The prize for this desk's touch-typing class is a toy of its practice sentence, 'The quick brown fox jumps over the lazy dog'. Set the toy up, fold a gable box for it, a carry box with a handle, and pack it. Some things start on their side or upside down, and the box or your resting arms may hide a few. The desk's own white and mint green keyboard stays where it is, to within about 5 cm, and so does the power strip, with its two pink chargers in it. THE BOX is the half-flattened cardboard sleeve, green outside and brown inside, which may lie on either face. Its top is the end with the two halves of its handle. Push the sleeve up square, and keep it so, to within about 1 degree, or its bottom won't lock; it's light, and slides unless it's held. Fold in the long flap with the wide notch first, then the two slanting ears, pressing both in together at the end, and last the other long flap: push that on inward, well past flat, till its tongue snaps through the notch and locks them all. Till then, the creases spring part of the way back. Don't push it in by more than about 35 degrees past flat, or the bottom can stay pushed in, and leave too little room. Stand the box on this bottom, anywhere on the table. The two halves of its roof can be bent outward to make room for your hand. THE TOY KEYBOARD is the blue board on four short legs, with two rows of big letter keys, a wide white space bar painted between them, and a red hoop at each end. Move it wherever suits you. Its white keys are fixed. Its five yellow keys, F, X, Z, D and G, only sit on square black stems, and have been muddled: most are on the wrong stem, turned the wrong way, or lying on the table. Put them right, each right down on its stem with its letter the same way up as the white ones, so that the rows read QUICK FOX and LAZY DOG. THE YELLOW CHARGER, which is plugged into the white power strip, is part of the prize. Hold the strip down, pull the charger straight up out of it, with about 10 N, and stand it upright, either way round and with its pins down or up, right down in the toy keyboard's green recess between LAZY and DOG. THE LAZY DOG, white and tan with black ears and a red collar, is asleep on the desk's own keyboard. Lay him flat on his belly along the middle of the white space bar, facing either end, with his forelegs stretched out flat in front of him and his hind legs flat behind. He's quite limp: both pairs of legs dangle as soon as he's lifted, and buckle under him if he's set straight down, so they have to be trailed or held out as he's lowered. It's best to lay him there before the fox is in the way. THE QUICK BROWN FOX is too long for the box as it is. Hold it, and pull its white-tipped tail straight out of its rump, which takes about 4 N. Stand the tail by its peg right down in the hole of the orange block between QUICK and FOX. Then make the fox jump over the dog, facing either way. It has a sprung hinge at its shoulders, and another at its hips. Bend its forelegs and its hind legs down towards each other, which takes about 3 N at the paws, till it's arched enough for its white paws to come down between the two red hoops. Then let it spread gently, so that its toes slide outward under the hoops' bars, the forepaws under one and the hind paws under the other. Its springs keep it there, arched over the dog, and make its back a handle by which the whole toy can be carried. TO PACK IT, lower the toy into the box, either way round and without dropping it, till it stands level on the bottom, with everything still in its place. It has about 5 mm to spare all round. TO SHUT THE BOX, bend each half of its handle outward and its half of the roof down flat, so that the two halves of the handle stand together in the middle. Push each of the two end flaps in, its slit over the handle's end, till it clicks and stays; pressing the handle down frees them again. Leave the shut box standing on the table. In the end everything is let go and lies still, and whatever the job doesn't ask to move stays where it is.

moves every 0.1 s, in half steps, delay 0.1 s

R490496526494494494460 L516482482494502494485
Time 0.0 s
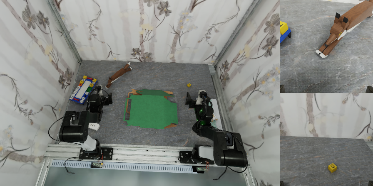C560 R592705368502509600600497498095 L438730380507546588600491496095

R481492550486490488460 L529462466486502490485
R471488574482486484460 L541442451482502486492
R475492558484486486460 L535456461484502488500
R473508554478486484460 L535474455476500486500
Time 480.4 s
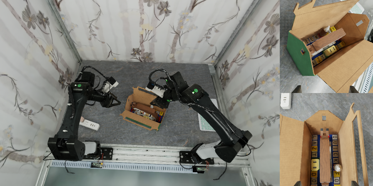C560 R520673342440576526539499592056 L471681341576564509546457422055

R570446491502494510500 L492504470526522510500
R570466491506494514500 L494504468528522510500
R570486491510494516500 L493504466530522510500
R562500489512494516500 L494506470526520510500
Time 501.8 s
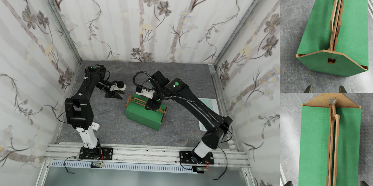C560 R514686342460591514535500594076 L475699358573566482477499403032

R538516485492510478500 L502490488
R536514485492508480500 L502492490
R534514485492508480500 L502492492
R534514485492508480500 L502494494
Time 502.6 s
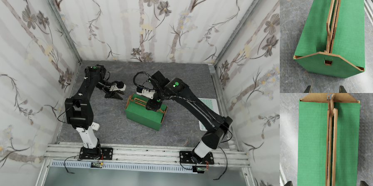C560 R515686341463592515537500593076 L475699357573565481476499403032

R526514486492504484500 L502494496
R520510488494502488500 L502494496
R516508490494502492500 L500494498
R512506490496500494500 L500494498
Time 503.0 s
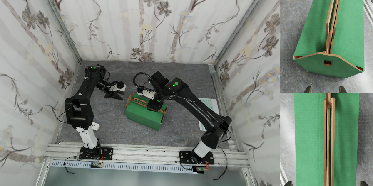C560 R518687341468594514539499592076 L475698357573565480476498403032

R510506490496500494500 L500496498
R510506490496500494500 L500496498
R510506490496500494500 L500496498
R510506490496500494500 L500496498
R510506490496500494500 L500496498
R510504492496500496500 L502496498
R508504492 L500496498
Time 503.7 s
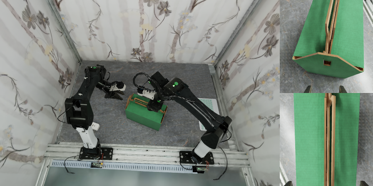C560 R518687341469594514539499592076 L475698357573565480475498403032

R508504494 L500496500
R508504494 L500496498
R508504492 L500496500
R512524494
R514544498496502496500
R514562498496502496500
R510556498
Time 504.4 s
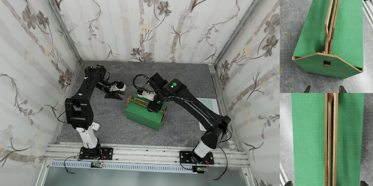C560 R518692340471595512539500592076 L475698356573565480475498403032

R506538500
R504512502506502506500
R504502504506502508460
R504500502506502506460
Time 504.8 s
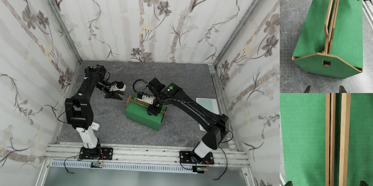C560 R519700340473596510539501592067 L475698356573565480475498403032

R508502498504502504467
R510498498502502502488
R510502496502500502494
R510508496
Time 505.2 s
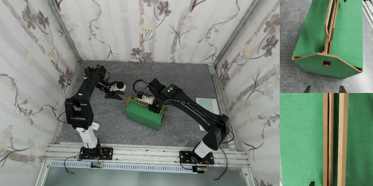C560 R518701340471595512539500592025 L475698356573565480475498403032

R512512496
R512512496
R510510496
R510512496
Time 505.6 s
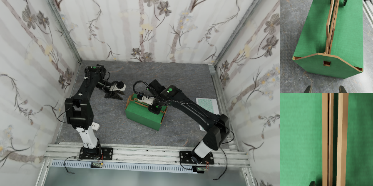C560 R518704340472595512539500592025 L475698356573565480475498403032

R510510496
R512506496
R512502496
R512502494
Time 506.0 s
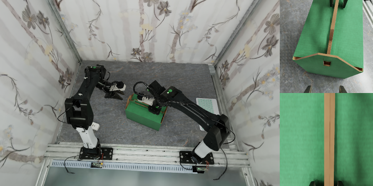C560 R518705340471595512539500592025 L475698356573565480475498403032

R512502494
R512502494500500500475
R512502494500500500475
R514502494500500500492
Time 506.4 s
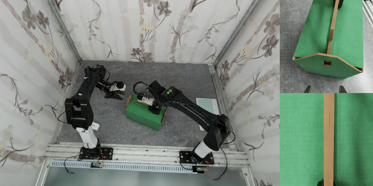C560 R518705341471595513539500592007 L475698356573565480475498403032

R512502492
R512502492
R514502492
R512502492
R512502492
R512502492
R512502492
R514502492
R512500492
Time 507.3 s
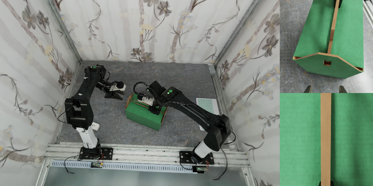C560 R518705341470594514539499592005 L475698356573565480475498403032

R510502494
R510502494
R510502494
R510502494
R510502494
R510502494
R510502494
R508502494
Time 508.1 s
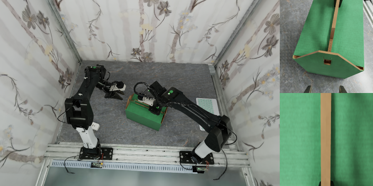C560 R518705340470594514539499592006 L475698356573565480475498403032

R508502494
R506502496
R506502496
R506502496
R504502496
R504502496
R504502496
R504502496
R504502496
R504502496
R504502496
R504502496 L516506496
R504502496 L532514492498500498500
R504502496 L546518487
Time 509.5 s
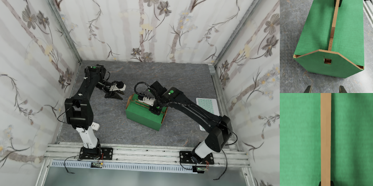C560 R519705340469594514539499592006 L476698356574565481476499403032

R504502498 L552524485496500496500
R504502498 L540522491
R502502498 L534516495
L532514496
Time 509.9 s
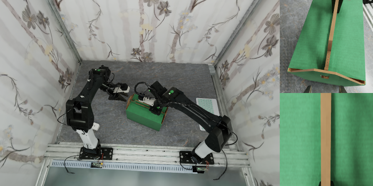C560 R519705340470594514539499592006 L481699354574564480475499403032

L532512492
L528514492
L524516494
L524512492
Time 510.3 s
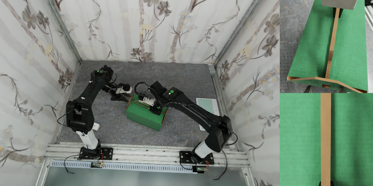C560 R519705340470594513539499592006 L485699353575564481475500403032

L526506490
L524506492
L520510492
L516514494
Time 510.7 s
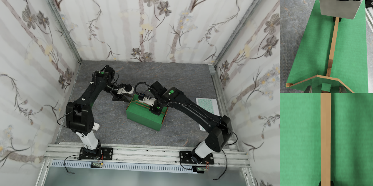C560 R519705340470594513539499592006 L487699352575564481476500403032

L512518494
L512516496
L510514496
L510514496
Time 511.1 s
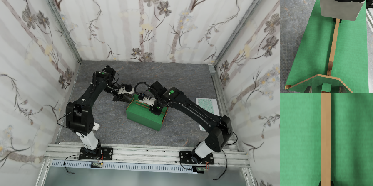C560 R519705340470594513539499592006 L487699352575564481476499403032

L510514496
L510514496
L510514494
L510514496
L508512496
L506508498
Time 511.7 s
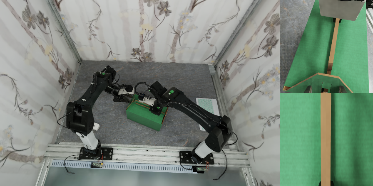C560 R519705340470594513539499592006 L488700352575564481476499403032

L506508498
L506508498
L506508498
L506508498
L506508498
L504506498
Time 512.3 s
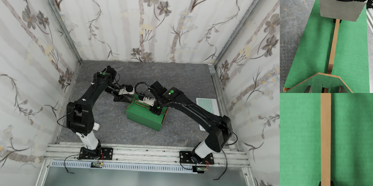C560 R519705340470594513539499592006 L488700352575564481476499403032

L502504500
L500504500
hold
L500504500
L500504500
L500504500
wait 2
L488506502500502502500
L476508504500502504500
L462504511
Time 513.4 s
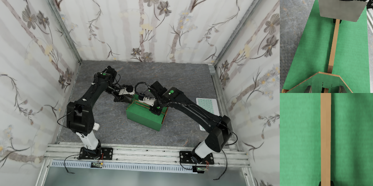C560 R519705340470594513539499592006 L489700352575563480475499403032

L454500515
L452498519
L458496517
L466496511500504504500
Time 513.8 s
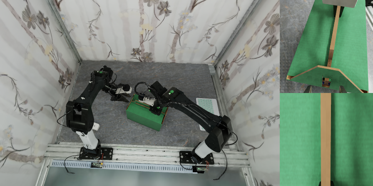C560 R519705340470594513539499592006 L484700353575563481476500403032

L470498510498504506500
L470500508498504506500
L470502510498502506500
L468502508498502506500
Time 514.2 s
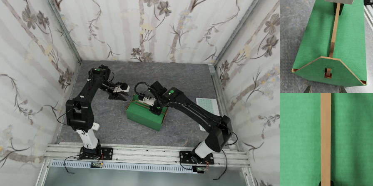C560 R519705340470594513539499592006 L481698355575563480475500403032

L470502508498502506500
L476504506496502506500
L480508504496502506500
L484508502496500508500
